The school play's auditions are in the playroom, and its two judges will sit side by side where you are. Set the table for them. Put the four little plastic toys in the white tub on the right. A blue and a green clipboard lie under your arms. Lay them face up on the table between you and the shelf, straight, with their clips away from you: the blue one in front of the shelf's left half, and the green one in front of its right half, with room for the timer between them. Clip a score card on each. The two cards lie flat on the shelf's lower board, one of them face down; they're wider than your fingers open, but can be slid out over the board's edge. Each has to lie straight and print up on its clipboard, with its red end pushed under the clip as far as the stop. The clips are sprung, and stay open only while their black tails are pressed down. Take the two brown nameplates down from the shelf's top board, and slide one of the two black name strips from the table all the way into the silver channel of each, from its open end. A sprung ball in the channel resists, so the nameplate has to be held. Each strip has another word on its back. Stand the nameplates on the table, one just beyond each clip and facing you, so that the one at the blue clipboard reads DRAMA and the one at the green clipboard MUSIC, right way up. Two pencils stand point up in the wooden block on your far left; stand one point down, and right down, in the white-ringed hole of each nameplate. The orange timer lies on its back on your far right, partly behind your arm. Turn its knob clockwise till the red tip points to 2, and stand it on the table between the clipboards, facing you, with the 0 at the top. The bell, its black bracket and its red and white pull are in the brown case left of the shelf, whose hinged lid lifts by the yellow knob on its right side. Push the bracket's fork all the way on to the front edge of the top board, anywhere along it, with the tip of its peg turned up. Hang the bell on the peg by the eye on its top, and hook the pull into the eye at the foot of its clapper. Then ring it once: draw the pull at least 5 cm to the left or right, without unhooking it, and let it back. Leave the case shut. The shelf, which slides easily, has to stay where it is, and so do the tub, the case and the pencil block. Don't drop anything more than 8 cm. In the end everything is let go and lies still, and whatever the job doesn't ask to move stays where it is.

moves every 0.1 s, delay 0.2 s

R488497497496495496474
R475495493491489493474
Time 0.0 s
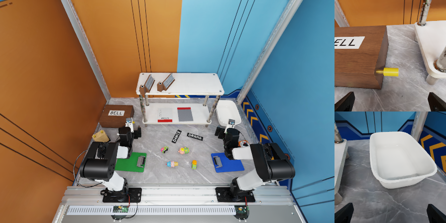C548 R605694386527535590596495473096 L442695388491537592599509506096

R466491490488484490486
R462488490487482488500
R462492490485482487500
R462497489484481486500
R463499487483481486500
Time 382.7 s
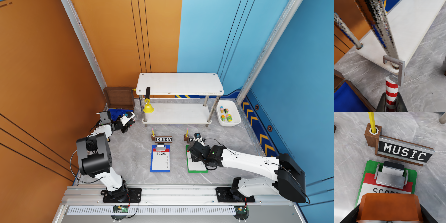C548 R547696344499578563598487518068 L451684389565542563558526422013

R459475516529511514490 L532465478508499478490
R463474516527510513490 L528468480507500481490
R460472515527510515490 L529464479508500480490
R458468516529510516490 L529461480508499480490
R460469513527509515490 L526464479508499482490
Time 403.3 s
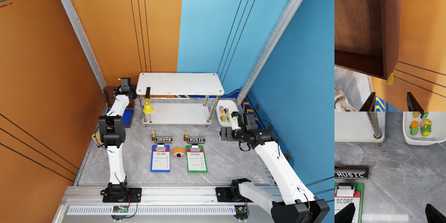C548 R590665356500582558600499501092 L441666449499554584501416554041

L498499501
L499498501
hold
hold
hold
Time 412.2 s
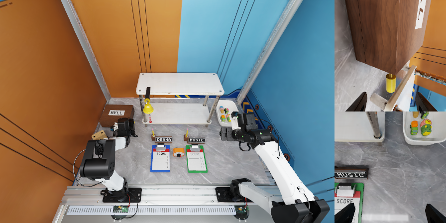C548 R590665356500582558600499501092 L441692391499551586500414551064

L499501478494500501500
L499515490492500500500
L499517493493500500500
L500513496495500501500
L500510497496501501500
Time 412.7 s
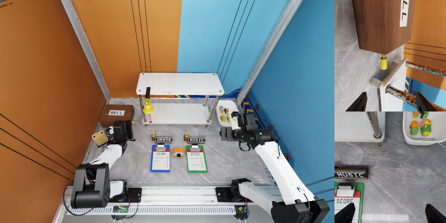C548 R590665356500582558600499501092 L441685383498550586500414550064

L500508498497501501500
L500505499
L500502500
hold
hold
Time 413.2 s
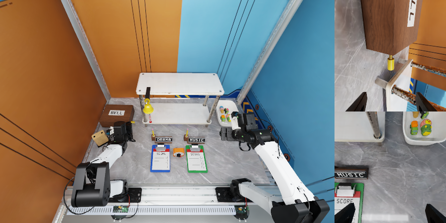C548 R590665356500582558600499501092 L441688382498554584501416554064

hold
hold
hold
hold
hold
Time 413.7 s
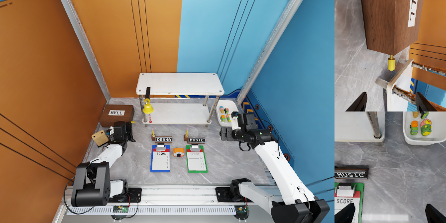C548 R590665356500582558600499501092 L441688382499554584501416554064

hold
hold
hold
hold
hold
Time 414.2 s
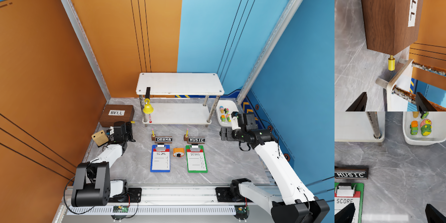C548 R590665356500582558600499501092 L441688382499554584501416554064

hold
hold
hold
hold
hold
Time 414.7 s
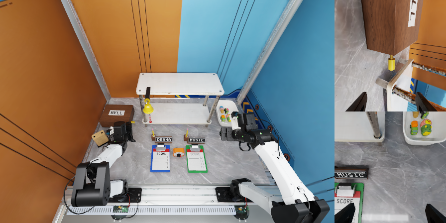C548 R590665356500582558600499501092 L441688382499554584501416554064

done
